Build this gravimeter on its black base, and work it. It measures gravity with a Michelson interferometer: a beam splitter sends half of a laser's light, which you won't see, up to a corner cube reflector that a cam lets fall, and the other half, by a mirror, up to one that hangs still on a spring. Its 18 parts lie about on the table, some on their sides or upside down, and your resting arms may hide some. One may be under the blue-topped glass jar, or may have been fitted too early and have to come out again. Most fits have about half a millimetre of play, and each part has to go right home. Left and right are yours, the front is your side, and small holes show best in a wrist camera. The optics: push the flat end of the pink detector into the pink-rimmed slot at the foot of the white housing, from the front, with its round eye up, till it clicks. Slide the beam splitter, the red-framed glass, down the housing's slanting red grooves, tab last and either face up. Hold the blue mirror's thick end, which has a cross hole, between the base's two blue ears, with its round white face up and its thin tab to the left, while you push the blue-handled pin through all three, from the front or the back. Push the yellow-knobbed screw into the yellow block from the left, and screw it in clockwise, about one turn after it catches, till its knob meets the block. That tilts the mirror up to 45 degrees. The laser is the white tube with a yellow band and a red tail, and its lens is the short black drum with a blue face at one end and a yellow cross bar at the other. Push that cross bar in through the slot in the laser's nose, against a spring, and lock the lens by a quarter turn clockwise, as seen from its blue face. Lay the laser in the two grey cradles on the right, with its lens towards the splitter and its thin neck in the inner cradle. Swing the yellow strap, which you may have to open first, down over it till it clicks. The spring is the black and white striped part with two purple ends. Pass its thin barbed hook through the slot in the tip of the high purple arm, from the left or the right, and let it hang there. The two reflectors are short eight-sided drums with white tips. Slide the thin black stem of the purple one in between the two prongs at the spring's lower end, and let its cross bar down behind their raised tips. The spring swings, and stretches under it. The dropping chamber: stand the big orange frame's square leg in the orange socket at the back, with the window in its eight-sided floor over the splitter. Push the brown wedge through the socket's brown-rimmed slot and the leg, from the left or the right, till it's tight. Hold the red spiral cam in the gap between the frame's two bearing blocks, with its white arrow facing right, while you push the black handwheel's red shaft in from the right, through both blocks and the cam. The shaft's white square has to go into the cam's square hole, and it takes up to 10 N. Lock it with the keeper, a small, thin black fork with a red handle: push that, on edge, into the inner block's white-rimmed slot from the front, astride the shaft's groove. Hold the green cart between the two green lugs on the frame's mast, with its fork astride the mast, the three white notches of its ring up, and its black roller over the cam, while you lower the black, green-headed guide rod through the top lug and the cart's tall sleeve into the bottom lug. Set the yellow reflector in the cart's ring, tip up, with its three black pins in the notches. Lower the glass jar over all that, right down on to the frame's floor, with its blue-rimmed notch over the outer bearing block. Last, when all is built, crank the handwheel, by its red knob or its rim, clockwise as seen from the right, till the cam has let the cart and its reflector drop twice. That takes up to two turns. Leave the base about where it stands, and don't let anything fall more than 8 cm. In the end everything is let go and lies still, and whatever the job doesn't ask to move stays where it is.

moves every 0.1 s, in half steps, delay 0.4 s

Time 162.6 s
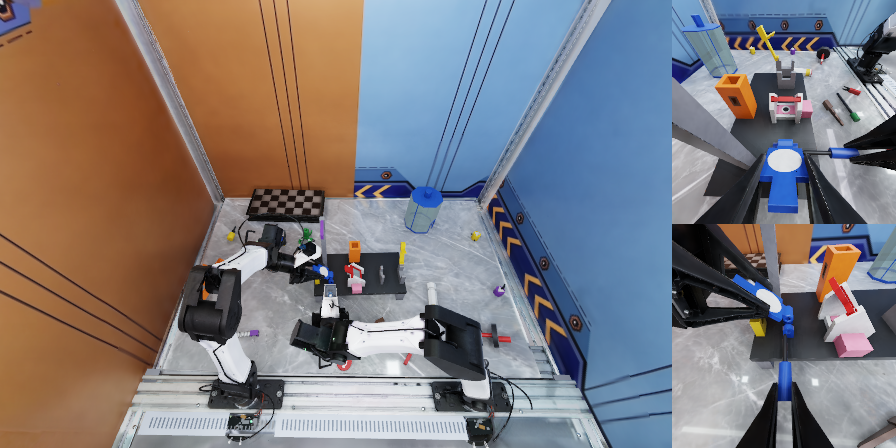C550 R494703344498552585600503500013 L490694365590543500500500400040

R513504499502502494490
R510504499
R506502499
hold
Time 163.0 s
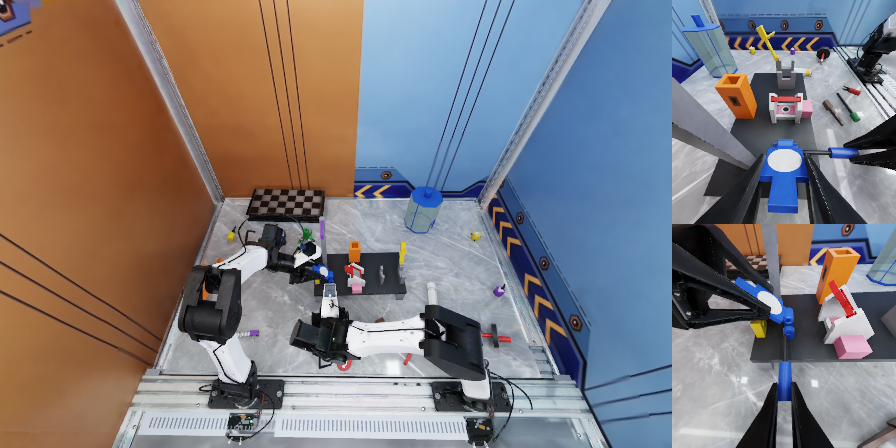C550 R494702344499551586600502501013 L490694365590543500500500400040

hold
hold
hold
hold
